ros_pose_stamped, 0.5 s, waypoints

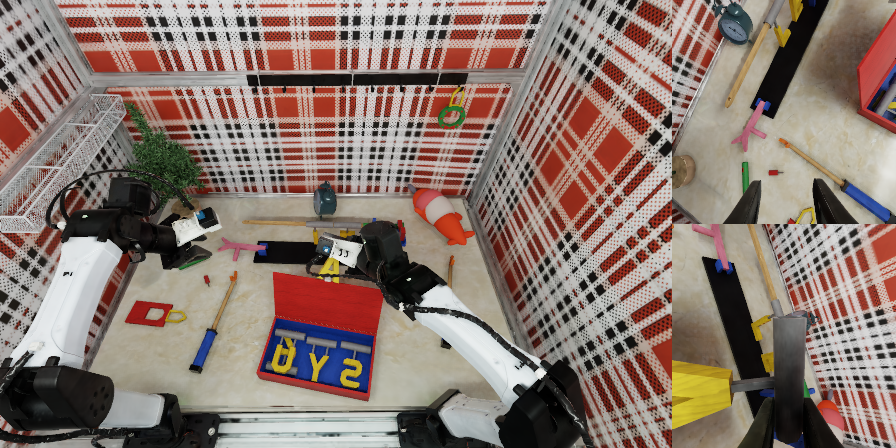R 344 -98 257, 77 39 -50, 62 -33 71, 19. L 324 237 277, 43 -44 -79, -88 -38 -27, 38. Camera -124 -61 882, 65 -1 -76, -1 -100 0
right_pose: {position: {x: 0.3437, y: -0.0979, z: 0.2573}, orientation: {x: 0.655, y: 0.566, z: 0.485, w: 0.122}}
right_gripper: {position: 0.0186}
left_pose: {position: {x: 0.3243, y: 0.2373, z: 0.2771}, orientation: {x: 0.766, y: -0.554, z: 0.321, w: 0.055}}
left_gripper: {position: 0.0380}

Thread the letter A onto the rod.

right_pose: {position: {x: 0.3683, y: -0.0335, z: 0.2814}, orientation: {x: 0.525, y: 0.620, z: 0.545, w: 0.206}}
right_gripper: {position: 0.0143}
left_pose: {position: {x: 0.3560, y: 0.2469, z: 0.3066}, orientation: {x: 0.760, y: -0.510, z: 0.390, w: 0.103}}
left_gripper: {position: 0.0384}
